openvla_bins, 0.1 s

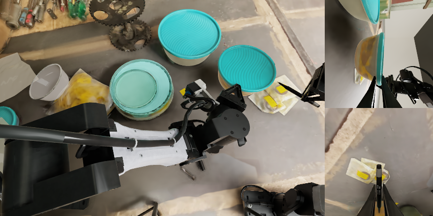R 415 -34 491, -1 38 92, -52 79 -33, 12. L 202 -51 471, 53 -71 46, 9 -50 -86, 10. Camera 551, -2 -38 -93

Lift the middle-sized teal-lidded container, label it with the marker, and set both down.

128 122 118 128 127 120 0 133 124 133 129 128 128 0
